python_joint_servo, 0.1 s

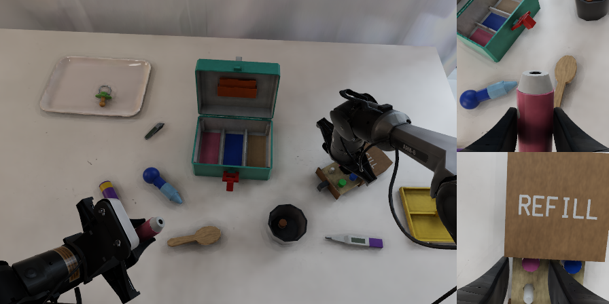R joints 11 112 -69 -17 47 87, 367 -229 42, 14 -21 -97, -85 -53 0, 33. L joints -48 37 -13 3 23 14, 157 160 143, 54 -47 -70, -80 -54 -25, 29. Camera 6 10 693, 50 2 -87, 5 -100 1
right.servo_j([0.198, 1.961, -1.206, -0.304, 0.826, 1.523])
right.gripper.move(0.033)
left.servo_j([-0.835, 0.640, -0.231, 0.045, 0.400, 0.247])
left.gripper.move(0.029)

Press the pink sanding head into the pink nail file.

right.servo_j([0.190, 1.964, -1.179, -0.309, 0.788, 1.526])
left.gripper.move(0.000)
